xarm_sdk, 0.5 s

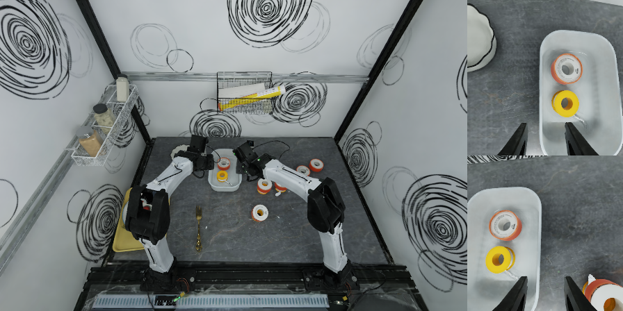R 441 4 134, 63 9 -77, 0 -99 -12, 40. L 449 186 141, 55 -14 -82, 0 -99 17, 40. Camera -132 69 894, 64 -1 -77, 0 -100 1
right.set_servo_cartesian([440.5, 3.6, 134.4, -171.0, -38.4, -5.8])
right.set_gripper_position(373)
left.set_servo_cartesian([448.9, 186.0, 140.9, 168.3, -33.2, 6.3])
left.set_gripper_position(376)

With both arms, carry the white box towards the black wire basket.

right.set_servo_cartesian([438.1, 9.4, 131.2, -168.4, -37.4, -6.9])
right.set_gripper_position(375)
left.set_servo_cartesian([443.1, 186.3, 138.6, 168.4, -31.9, 6.2])
left.set_gripper_position(377)
